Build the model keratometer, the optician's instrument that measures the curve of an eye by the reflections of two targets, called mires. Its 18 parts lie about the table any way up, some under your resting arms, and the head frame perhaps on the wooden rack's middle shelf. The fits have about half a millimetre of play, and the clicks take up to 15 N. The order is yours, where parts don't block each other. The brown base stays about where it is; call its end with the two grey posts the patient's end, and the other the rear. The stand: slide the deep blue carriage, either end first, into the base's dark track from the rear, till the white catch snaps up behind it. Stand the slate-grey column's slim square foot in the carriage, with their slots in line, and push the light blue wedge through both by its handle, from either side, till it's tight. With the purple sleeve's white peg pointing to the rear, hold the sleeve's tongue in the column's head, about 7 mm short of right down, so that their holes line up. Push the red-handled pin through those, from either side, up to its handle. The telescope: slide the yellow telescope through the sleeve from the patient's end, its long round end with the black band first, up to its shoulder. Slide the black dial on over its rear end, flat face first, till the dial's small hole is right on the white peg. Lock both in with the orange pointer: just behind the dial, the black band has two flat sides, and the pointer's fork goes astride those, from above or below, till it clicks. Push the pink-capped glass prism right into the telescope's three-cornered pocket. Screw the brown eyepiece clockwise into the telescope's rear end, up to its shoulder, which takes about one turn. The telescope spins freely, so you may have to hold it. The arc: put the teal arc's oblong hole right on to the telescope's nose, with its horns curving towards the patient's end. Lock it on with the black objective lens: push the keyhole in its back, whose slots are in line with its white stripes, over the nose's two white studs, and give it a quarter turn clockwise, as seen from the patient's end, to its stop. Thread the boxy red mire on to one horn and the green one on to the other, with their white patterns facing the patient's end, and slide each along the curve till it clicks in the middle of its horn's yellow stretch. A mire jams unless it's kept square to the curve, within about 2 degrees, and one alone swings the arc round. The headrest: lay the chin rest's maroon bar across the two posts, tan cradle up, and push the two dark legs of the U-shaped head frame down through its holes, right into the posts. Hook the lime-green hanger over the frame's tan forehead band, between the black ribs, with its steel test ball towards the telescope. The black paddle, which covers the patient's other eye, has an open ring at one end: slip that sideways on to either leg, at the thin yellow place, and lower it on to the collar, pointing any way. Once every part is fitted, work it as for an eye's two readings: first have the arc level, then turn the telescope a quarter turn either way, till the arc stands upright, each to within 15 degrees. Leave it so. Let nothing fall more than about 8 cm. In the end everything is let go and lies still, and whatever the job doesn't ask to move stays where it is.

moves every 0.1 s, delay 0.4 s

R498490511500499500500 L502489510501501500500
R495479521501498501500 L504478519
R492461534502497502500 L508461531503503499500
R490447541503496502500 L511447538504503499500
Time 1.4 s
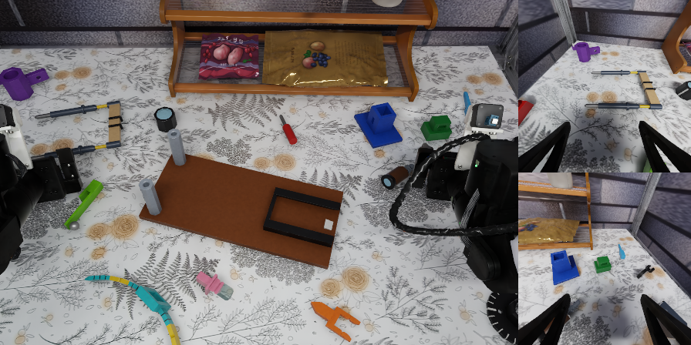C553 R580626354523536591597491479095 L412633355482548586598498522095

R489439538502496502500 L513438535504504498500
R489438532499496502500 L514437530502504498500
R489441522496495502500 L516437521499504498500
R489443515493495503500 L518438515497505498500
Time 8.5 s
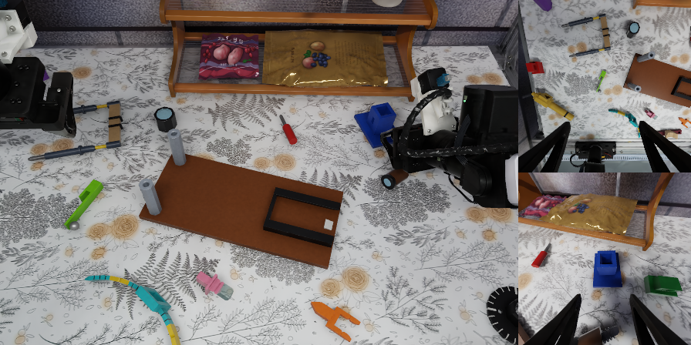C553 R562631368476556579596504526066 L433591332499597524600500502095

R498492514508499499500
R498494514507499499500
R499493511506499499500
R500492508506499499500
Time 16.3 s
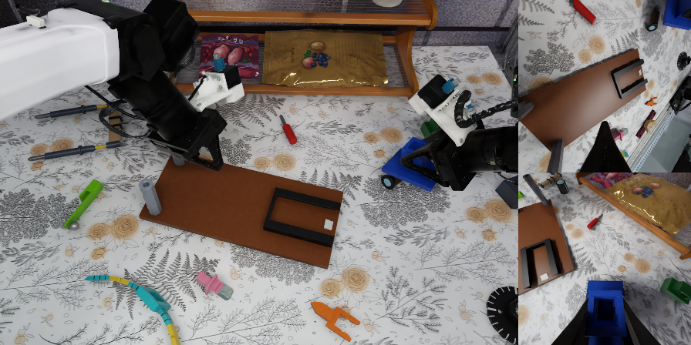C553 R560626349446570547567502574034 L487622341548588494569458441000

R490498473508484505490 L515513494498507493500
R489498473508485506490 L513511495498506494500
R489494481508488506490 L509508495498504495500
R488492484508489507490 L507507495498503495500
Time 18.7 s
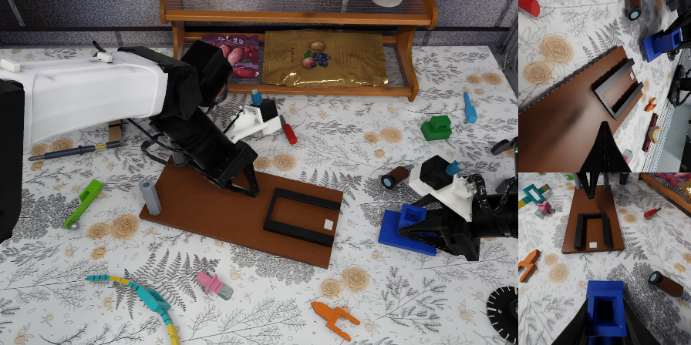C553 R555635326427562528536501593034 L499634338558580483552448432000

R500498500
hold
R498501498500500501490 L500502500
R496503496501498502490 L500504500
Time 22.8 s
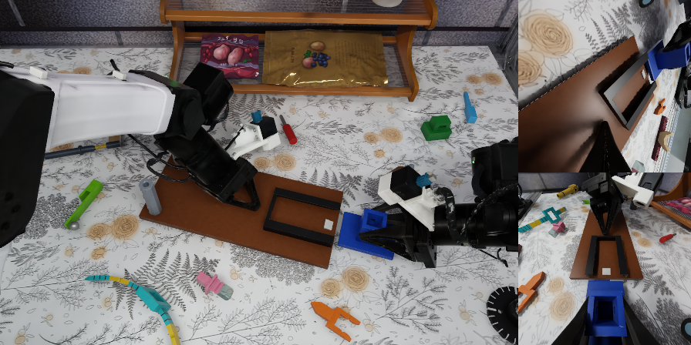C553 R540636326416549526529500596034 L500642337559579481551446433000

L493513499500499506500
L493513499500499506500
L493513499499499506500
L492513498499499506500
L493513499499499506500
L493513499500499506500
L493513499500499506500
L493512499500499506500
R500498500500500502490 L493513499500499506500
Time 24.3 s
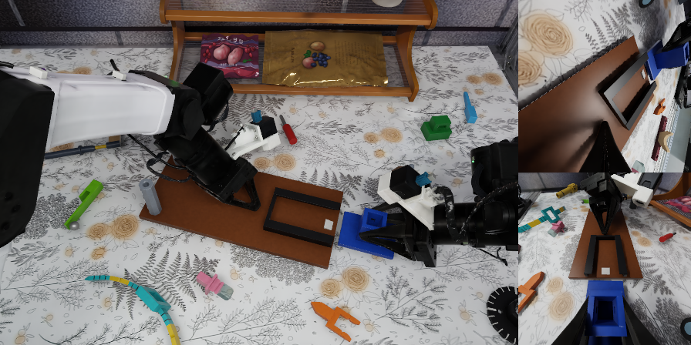C553 R540637326417549526529500596034 L500642337559578481551446433000

R495498502 L493512499500499506500
R495498502 L493512499500499506500
R495498502 L493513499500499506500
R496499502 L493513499500499506500
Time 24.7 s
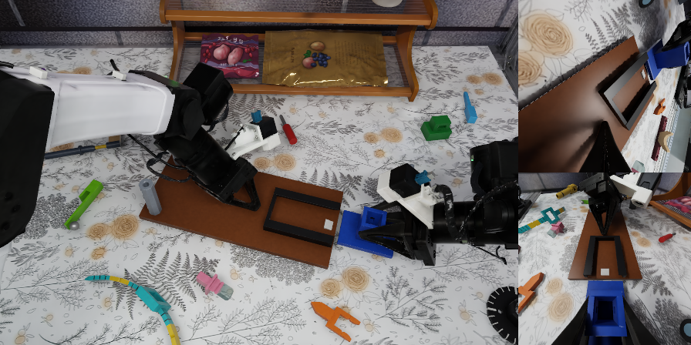C553 R540636326416549525529501596034 L500642337559578481551446433000

R496500502 L493513499500499506500
R496500501 L493513499500499506500
R495500501 L492513499499499506500
R497500500 L492513498499499506500
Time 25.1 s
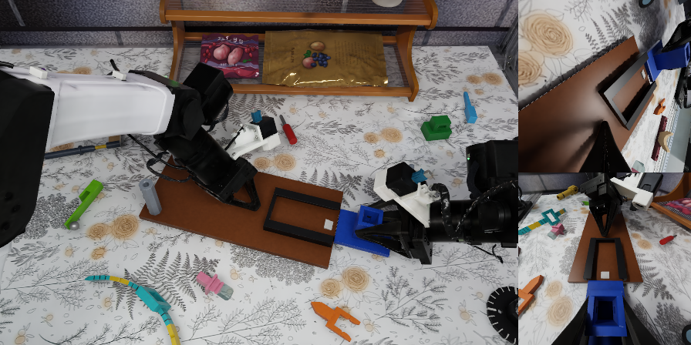C553 R539636327416548525529501596034 L500642337559578481551446433000

R498501500 L493513499499499506500
L493513499500499506500
L493513499500499506500
L493513499500499506500
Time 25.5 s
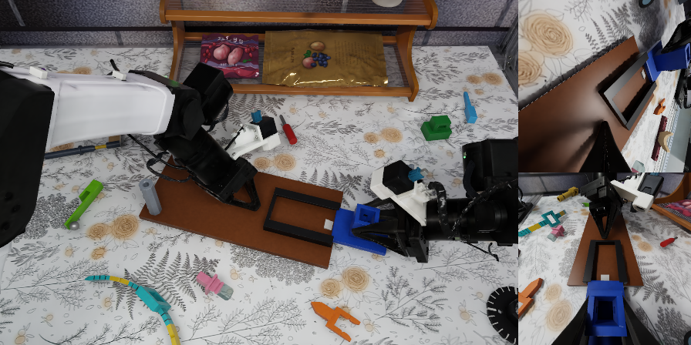C553 R537636327416548525529501596034 L500642337559578481551446433000

L493513499500499506500
L493513499499499506500
L492513499499499506500
L493513499499499506500
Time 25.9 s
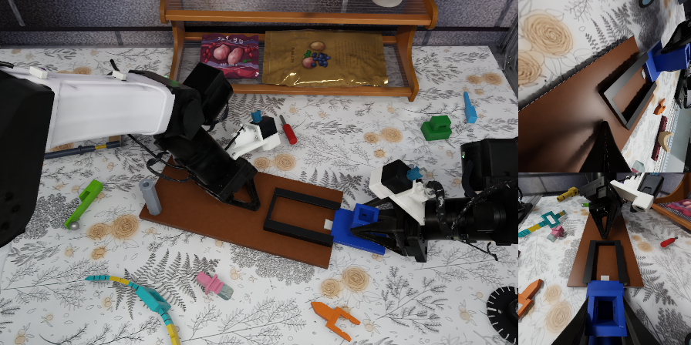C553 R537636327416548525529501596034 L500642337559578481551446433000

L493513499500499506500
L493513499500499506500
L493513499500499506500
L493513499500499506500
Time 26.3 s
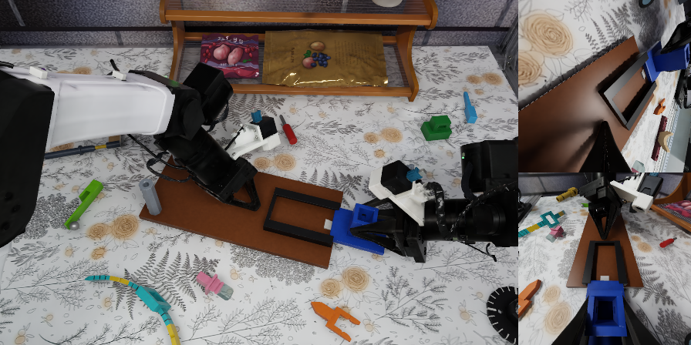C553 R537636327416547526529500596034 L500642337559578481551446433000

L493513499499499506500
L493513499499499506500
L493513499500499506500
L493513499500499506500
L493513499500499506500
R494498503 L493513499499499506500
R489496506501500500490 L493513499499499506500
R490496507 L493513499500499506500
R490496507 L493513499500499506500
R490496507 L493513499500499506500
R490496507 L493513499500499506500
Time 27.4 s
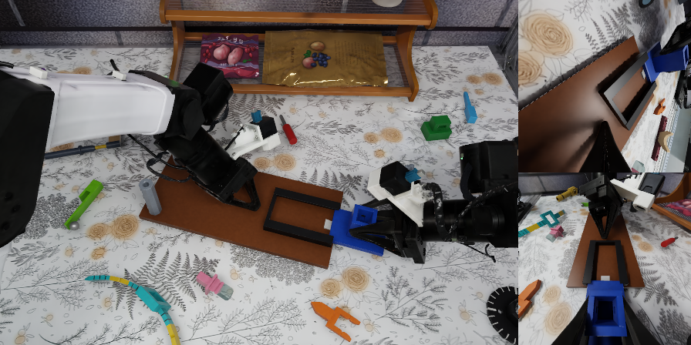C553 R537636327416548526529501596034 L500642337559578481551446433000

R490496507502500502490 L493513499499499506500
R490496506 L493513499499499506500
R489496505502499502490 L493513499499499506500
R492496505502499502490 L493512499500499506500
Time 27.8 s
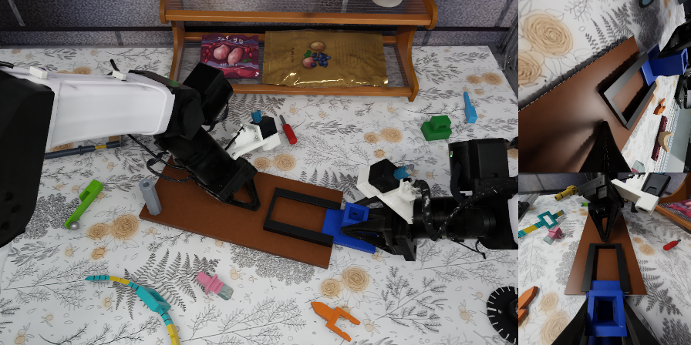C553 R534636328416549525529500596034 L500642337559578481551446433000

R492497504502498502490 L493513499500499506500
R491497503502498502490 L493513499500499506500
R492497503502498502490 L493513499500499506500
R494497503501498502490 L493513499500499506500
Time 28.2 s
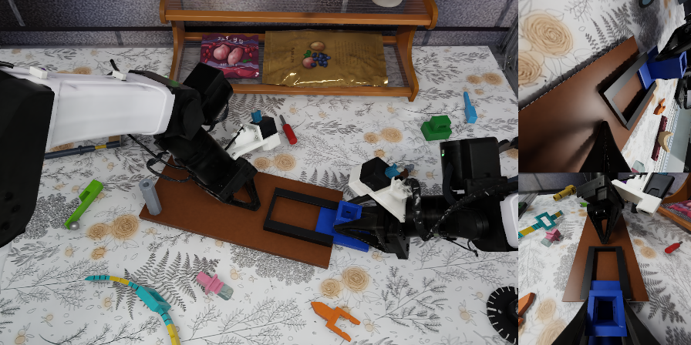C553 R531636329417549526530500595034 L500642337559578481551446433000

R495497502501498502490 L493513499499499506500
R496497502501498502490 L493513498499499506500
R496497502501498502490 L493513499499499506500
R496497502501498503490 L493513499500499506500
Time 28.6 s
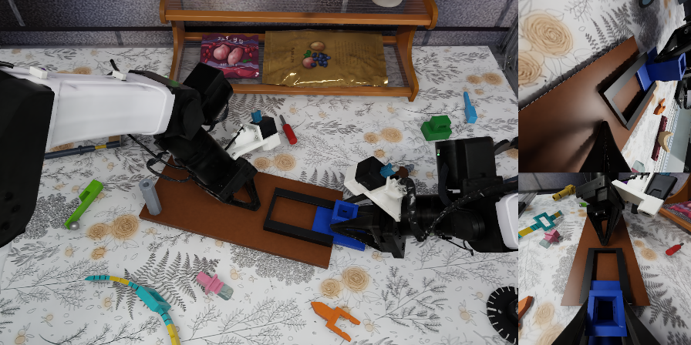C553 R530636329417549526530500595034 L500642337559578481551446433000

R496497502501498502490 L493513499500499506500
R497497502 L493513499500499506500
R498497502 L493513499500499506500
R499497501 L493513499500499506500
R499497501 L492513499499499506500
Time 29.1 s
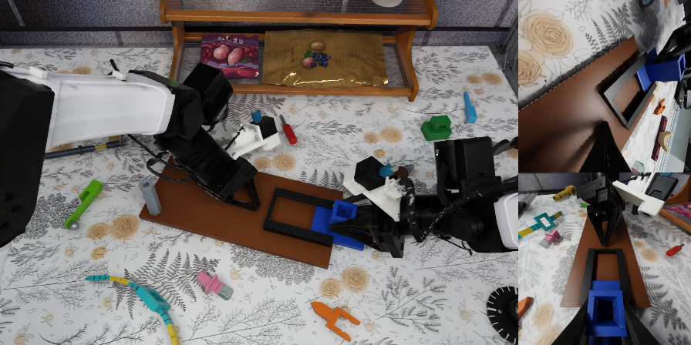C553 R529636329416548526529499596034 L500642337559578481551446433000

R499497501 L492513498499499506500
R499497501 L493513499499499506500
R499497501 L493513499500499506500
R499497501 L493513499500499506500
R499497501 L493513499500499506500
R499497501 L493513499500499506500
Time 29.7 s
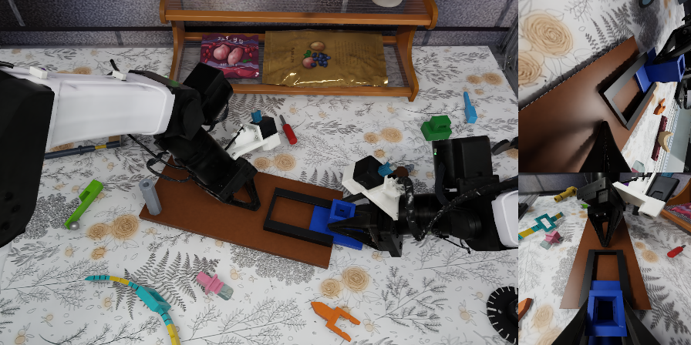C553 R529636329416548525529500596034 L500642337559578481551446433000

R499497501 L493513499499499506500
R499497501 L493513499499499506500
R499498501 L493513499500499506500
R499498501 L493512499500499506500
R500498501 L493513499500499506500
R499498501 L493513499500499506500
R499498501 L493513499500499506500
R500498501 L493513499499499506500
R493497504502500501508 L493513498499499506500
R487496508 L493513499499499506500
R483496509 L493513499500499506500
R482496509 L493513499500499506500
R483496509 L493513499500499506500
R483496509 L493513499500499506500
R483496509 L493513499500499506500
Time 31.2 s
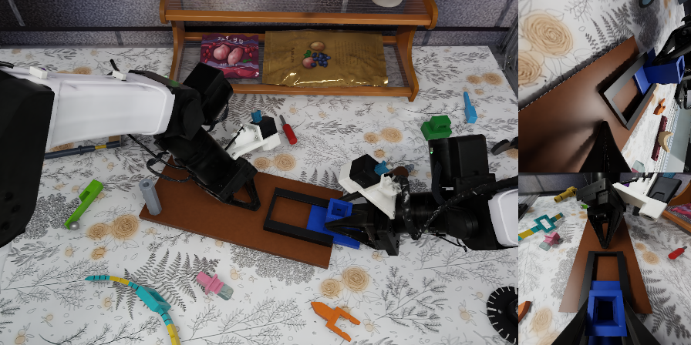C553 R527636330416548525528500596034 L500642337559578481551446433000

R482496509502501501500 L493513499499499506500
R482496509502501501500 L492513499499499506500
R482496509502501501500 L493513499500499506500
R487496507503502501500 L493513499500499506500
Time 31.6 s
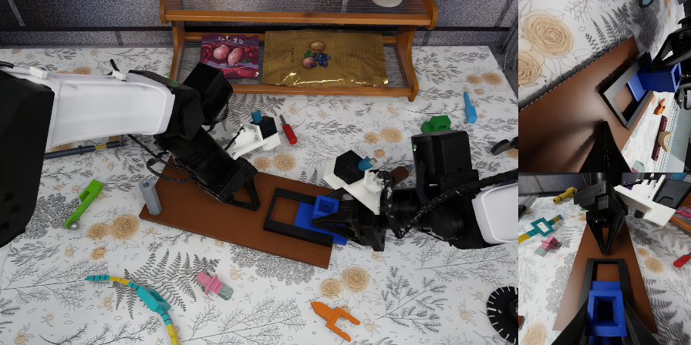C553 R522636331416548524528500596034 L500642337559578481551446433000

R488496507503501501500 L493513499500499506500
R489497506503501501500 L493513499499499506500
R488497506 L493513498499499506500
R490497505 L493513499500499506500
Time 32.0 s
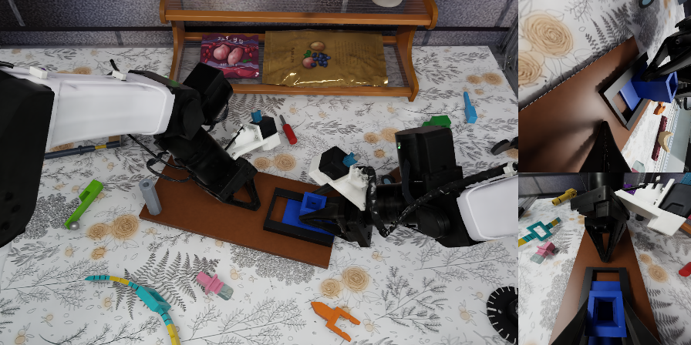C553 R518636333416548524527500596034 L500642337559578481551446433000

R491497505 L493513499500499506500
R491497504 L493513499500499506500
R491495504503499501500 L493513499499499506500
R491494504504499502500 L493513498499499506500
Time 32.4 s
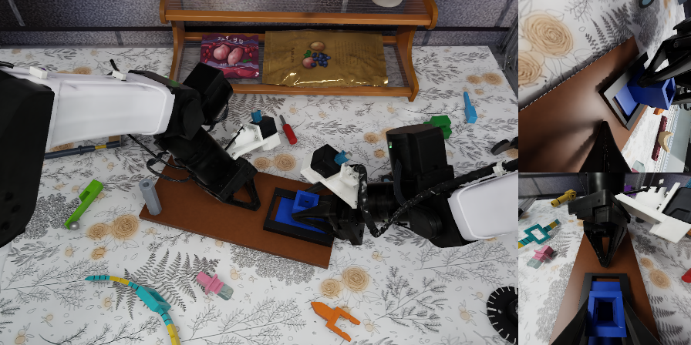C553 R516636334416548524528500596034 L500642337559578481551446433000

R493494503504499502500 L493513499499499506500
R494494503504499502500 L493513499500499506500
R494494503504499502500 L493513499500499506500
R494494503504499502500 L493513499500499506500
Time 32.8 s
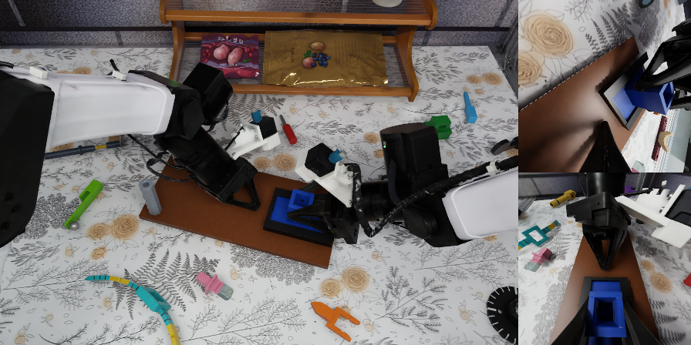C553 R514636334416548524528500596034 L500642337559578481551446433000

R494494503504499502500 L493513499500499506500
R494494503504499502500 L493513499499499506500
R494494503504499502500 L493513498499499506500
R495494503504499502500 L493513498499499506500
R494494503504499502500 L493513499500499506500
R495494503504499502500 L493513499500499506500
R495494503504499502500 L493513499500499506500
R495494503504499502500 L493513499500499506500
R495494503504499502500 L493513498499499506500
R494494503504499502500 L493513498499499506500
R495494503504499502500 L492513498499499506500
R495494503504499502500 L493513499500499506500
R494494503504499502500 L493513499500499506500
R495494503504499502500 L493513499500499506500
R495494503504499502500 L493513499500499506500
R494494503504499502500 L493513498499499506500
R497497502502500501490 L496504499500500503500
R500500501500500500490 L499496501500500500500
R499499501500500500514 L499492501
R499499501500500500513 L499489501
R500501501500501500509 L497479502
R510513499496505496500 L495469503
R517520497493507493500 L490455502499498501500
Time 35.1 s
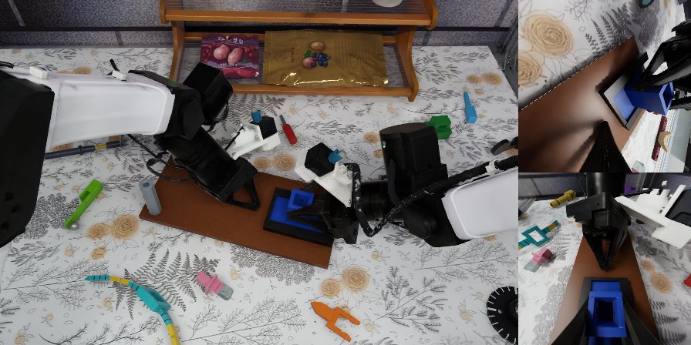C553 R514636334416548524528500596034 L500642337559578481551446433000

R522521497492508492500 L489442503499496500500
R521521496492508492500 L491445505500496499500
R522519495492507492500 L488446500497491500500
R522517493493507493500 L485451494492486501500
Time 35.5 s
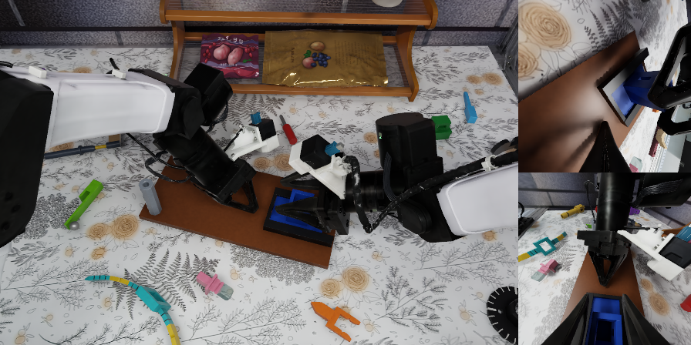C553 R509629335411540521521495598046 L499642335557579479552445434000

R523516492493506493500 L482456489487482502500
R523515492493506493500 L481459487485480503500
R523515492493506493500 L482465484482479503500
R522516491493505493500 L484469481481479503500
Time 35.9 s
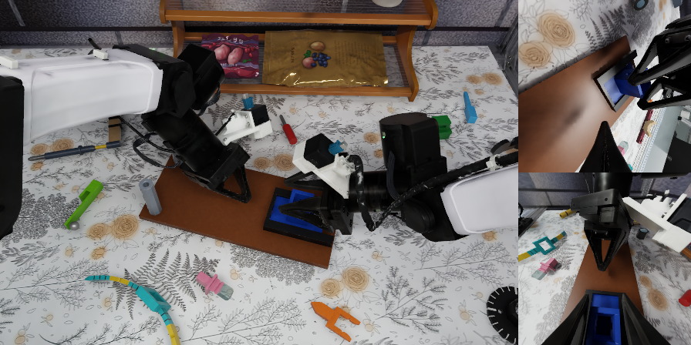C553 R511629335411540522522496597046 L496633335556580477556443440000

R523517491493505493500 L485470481480478503500
R523517490493505492500 L486469481481478502500
R523516490493505492500 L487467481481478502500
R523516489493505493500 L487466481481478502500
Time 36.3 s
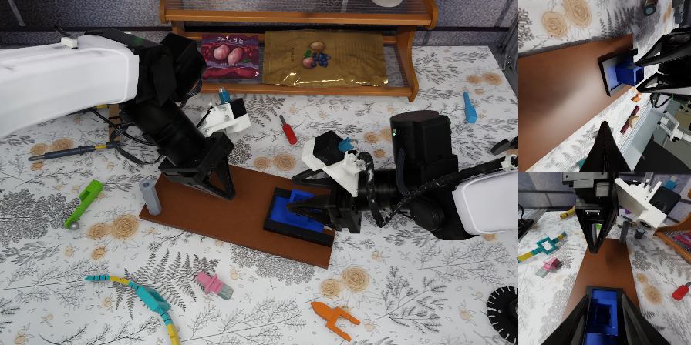C553 R513627335411540522523496597046 L490628332555580475569440459000

R523517489492505493500 L488466481481478502500
R523518488491505492500 L488466480482479502500
R523519489490506492500 L492469485487484501500
R522519491490506492500 L496473490492490499500
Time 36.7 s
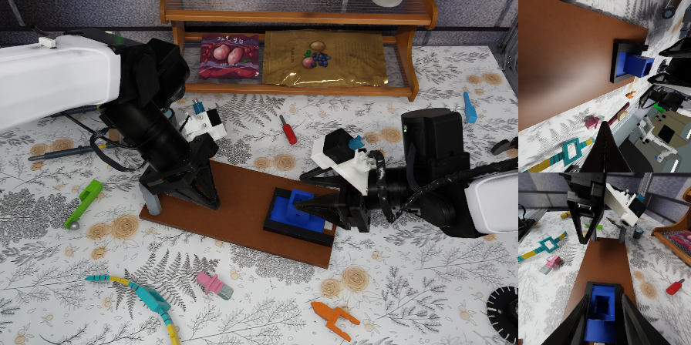C553 R516626334411540523523496597046 L485626327555578471579440486000

R523520493489507491500 L499476494496494498500
R523520495488508490500 L500478496498496497500
R524517499488509490520 L500478497499496497500
R525515503489509489520 L501478498500497496500
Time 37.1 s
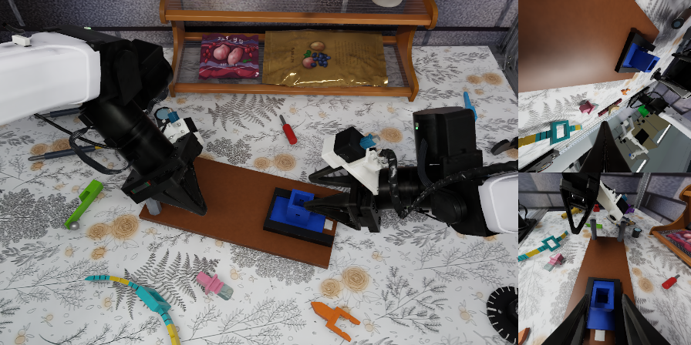C553 R519625333412541523524497597046 L481622323556577468582444508000

R523516503490509489511 L501480498501497496500
R522518501490509489500 L501485500501499497500
R521520500489509489500 L501492501
R522519501489509488500 L501498502
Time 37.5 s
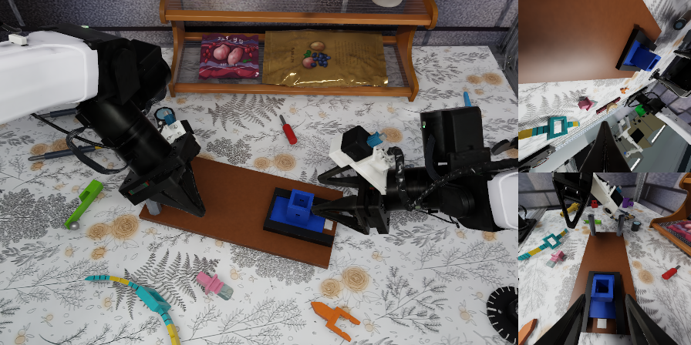C553 R523626333413544523526502597060 L481621322556576467582445513000

R523518503490509488500 L501500502
R523519502490509488500 L501502502
R522521500489509489500 L501502502
R520522497490508489500 L500502502
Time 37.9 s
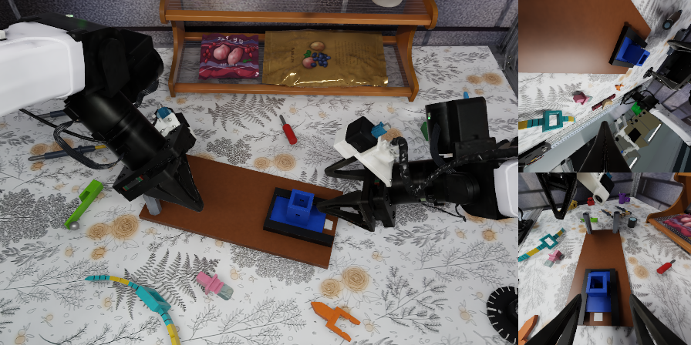C553 R525625335415547523529505596065 L481616321559574469580442514000

R518522496491507490500 L500502501
R517522495492507491500 L500503501
R516521495492506491500 L500503500
R516521496492506491500 L500503501
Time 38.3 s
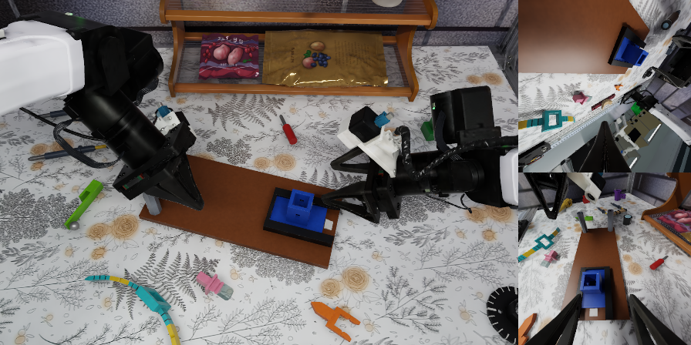C553 R527624338417550525532506595065 L481616322559574469580442514000

R516521496492506491500 L500503501
R514519496493505492500 L500503500
R510515496495504494500 L500502500
R506511496496502496500
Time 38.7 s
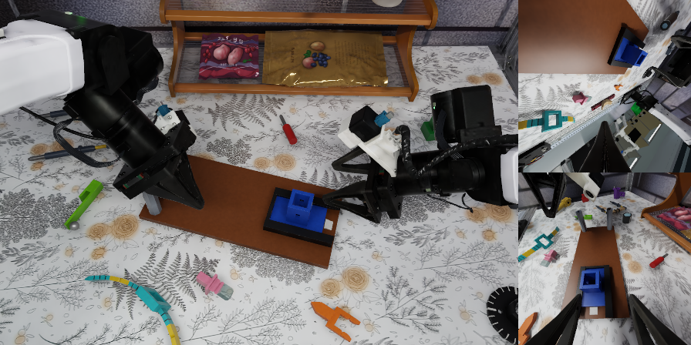C553 R527625337418551525533507594065 L481616322559574469580442514000

R503508497498501497500
R501506497
R500504498
R499502497
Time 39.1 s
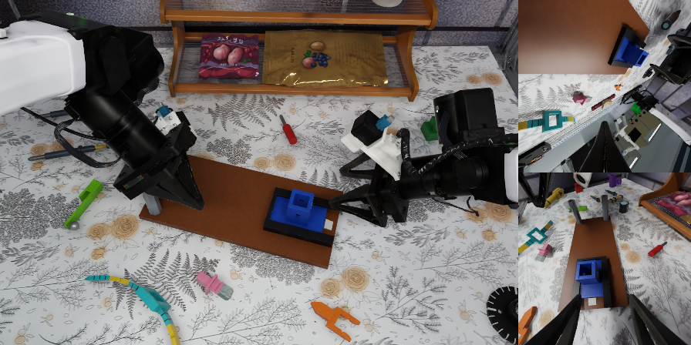C553 R530628337422556526537509593065 L481616322559574469580442514000

R499502498
R499501499
R498499500
hold
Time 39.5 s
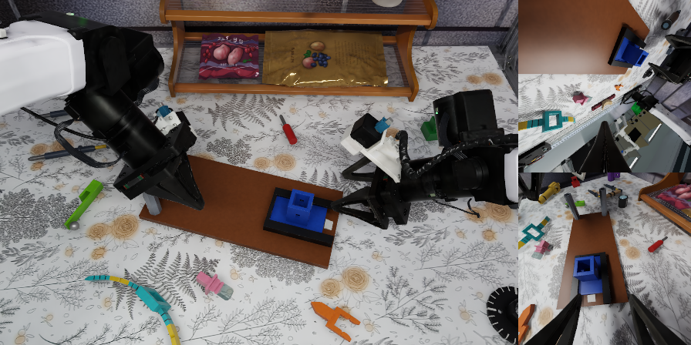C553 R532629337424559526538509592065 L481616322559574469580442514000

R499499500
hold
hold
R499498500
R499498500
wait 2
R508498507496504497500
R518498515492507494500
R529496523488511490500
R538496529486514486500
R542499524484515484500
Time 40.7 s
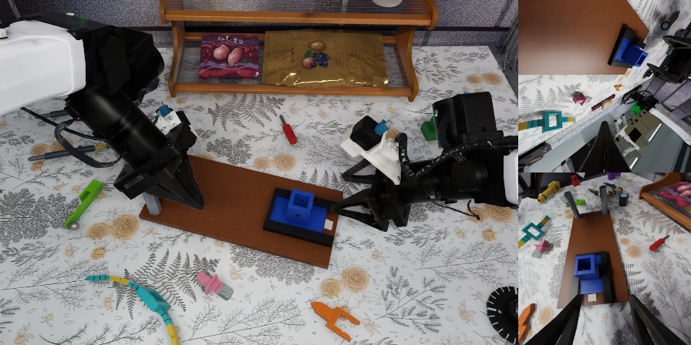C553 R532630336424559526538510592065 L481616322559574469580442514000

R544502519482515483500
R535505509484511486500
R537504507484511486500
R540502506483512485500
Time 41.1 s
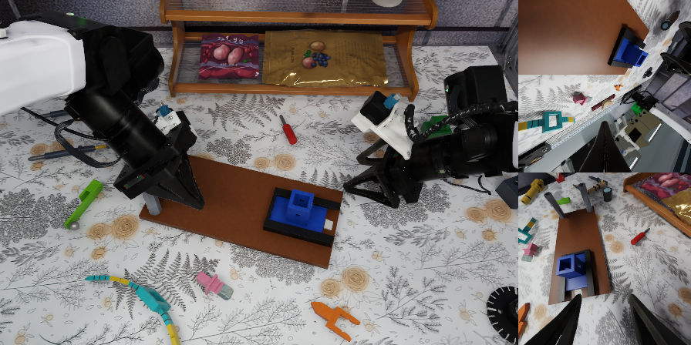C553 R539627345431566528548513587065 L481616322559574469580442514000

R537500507486510486500
R541498507486511486500
R543499503484511485500
R538500502485510487500
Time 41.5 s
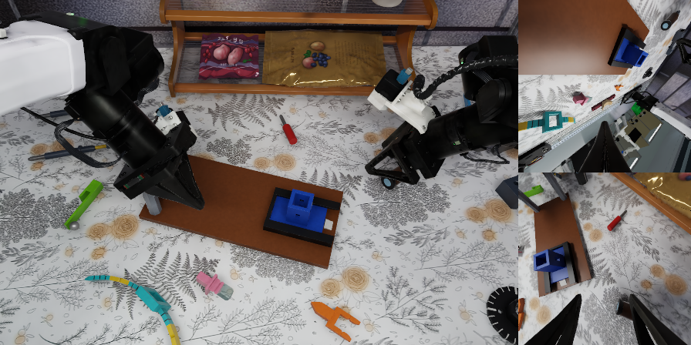C553 R549626351443578527559516579065 L481616322559574469580442514000

R542499500484511485500
R545499496483511485500
R540499495484510486500
R544498492483511486500
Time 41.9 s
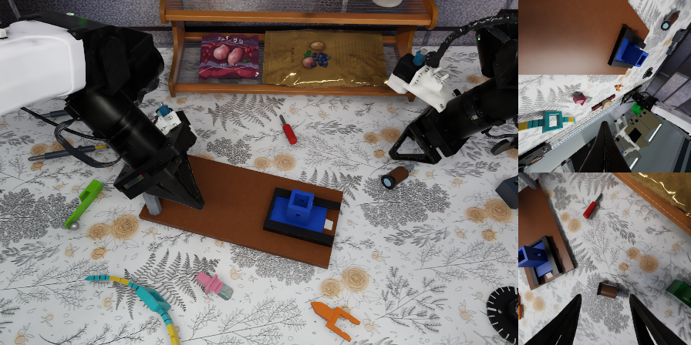C553 R560625357455586524569516571065 L481616322559575469580442514000

R546498488482512485500
R540498488484510487500
R543498484483511486500
R544498480481511485500
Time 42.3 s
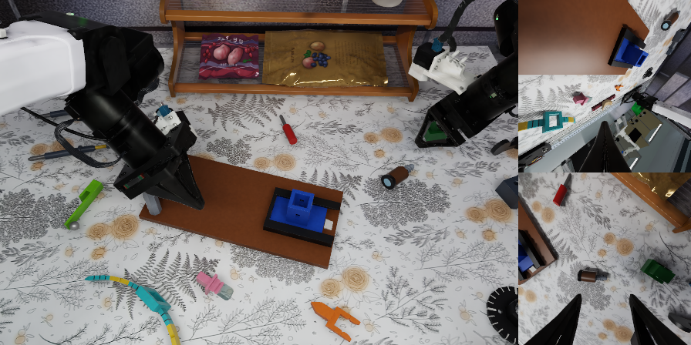C553 R570624360467592520576513564065 L481616322559575469580442514000

R538498482483510487500
R540498477481510486500
R543498472479511485500
R536497475482509487500
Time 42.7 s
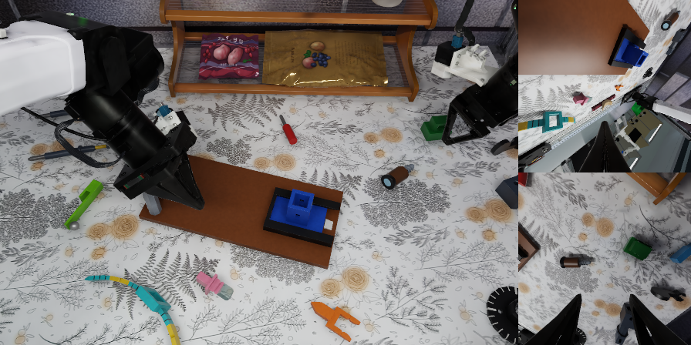C553 R583623360481598511583510555065 L481616322559575469580442514000

R535499471482509487500
R531499469482508488500
R530499471482507489500
R525499476485506491500
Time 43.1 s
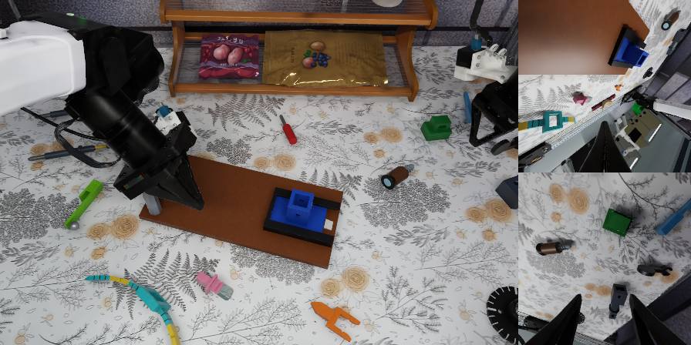C553 R594622358493600499588507546065 L481616322559575469580442514000

R519503477488505492500
R514505479490504494500
R511507480491503495500
R510507483492503496500
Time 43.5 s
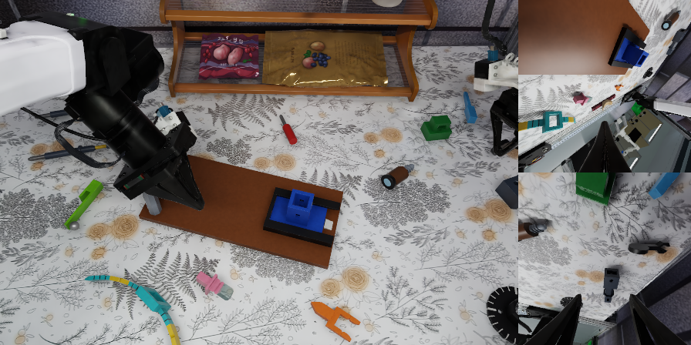C553 R602623353502599488592503540065 L481616322559575469580442514000

R510506485494503496500
R510506487495503496500
R509506487495503496500
R509504488495503496500
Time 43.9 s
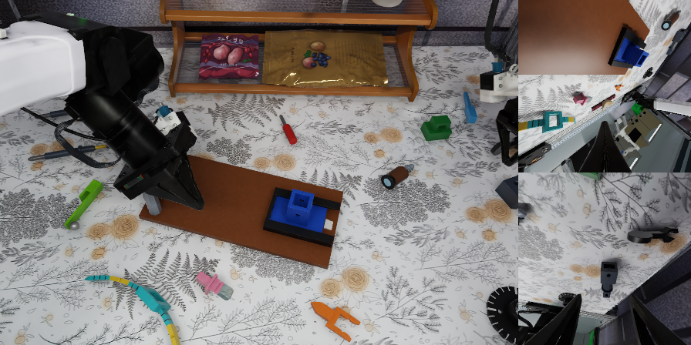C553 R605625349505598481593503538065 L481616322559575469580442514000

R508500490496502496500
R508498491496502496500
R507497491496502497500
R506497491496502497500
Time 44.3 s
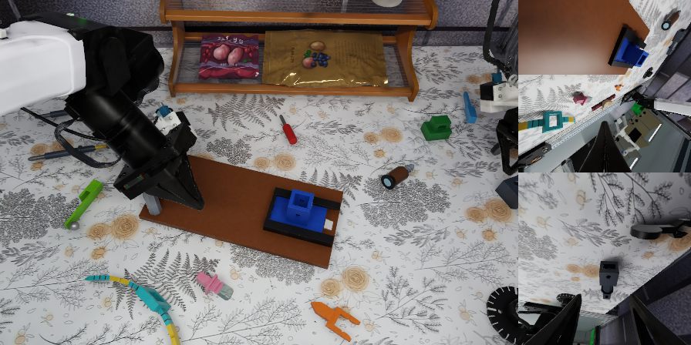C553 R606628348505598479593503537065 L481616322559575469580442514000

R506497491496502497500
R506497491496502497500
R505497491496502498500
R503497492497501499500
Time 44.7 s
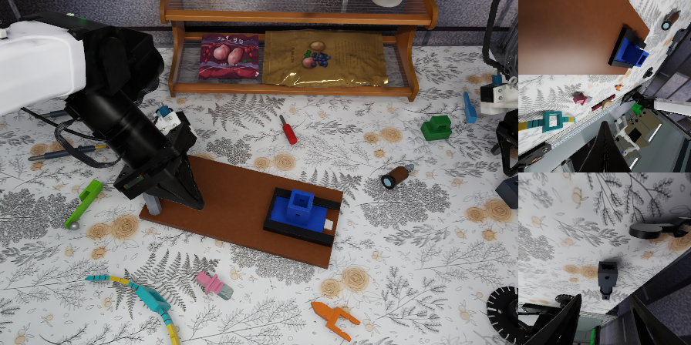C553 R606629347506598479593502536065 L481616322559575469580442514000

R501498494
R499498497
R499499498
hold
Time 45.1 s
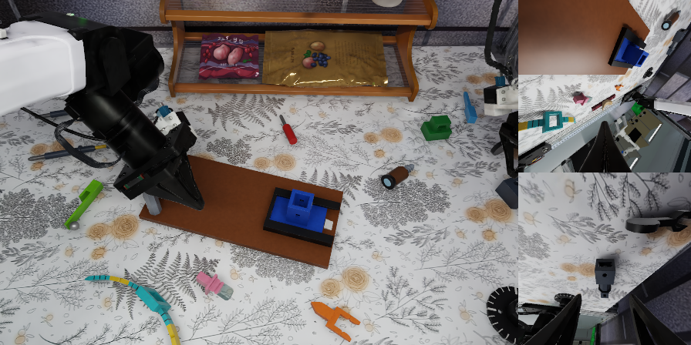C553 R608628346508597477594501535065 L481616322559575469580442514000

hold
hold
R501508500501500499500
R504517500503499498500
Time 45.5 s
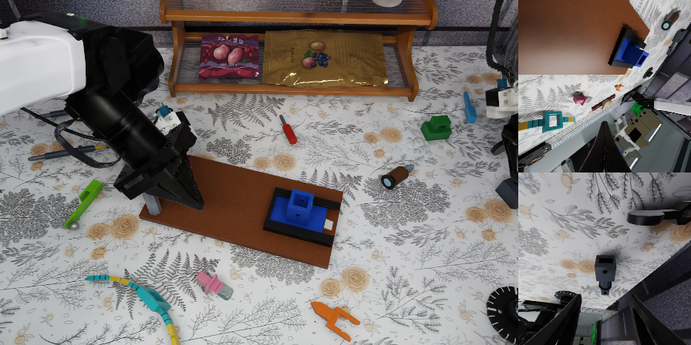C553 R608628345508597475594501535065 L481616322559575469580442514000

R505522499503499498500
R506519502505499498500
R507509508507500497500
R506506508507499497500
R506504508506499498500
